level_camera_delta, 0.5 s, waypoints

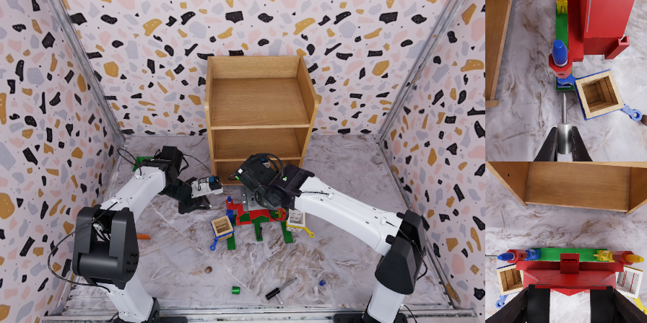R 68 684 435, -6 86 50, 99 0 12, 76. L -100 755 450, 59 80 7, 12 0 -99, 12. Camera 883, 1 77 64, 100 -2 0

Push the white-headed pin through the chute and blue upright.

R500500501500500501487 L513499504501499501488
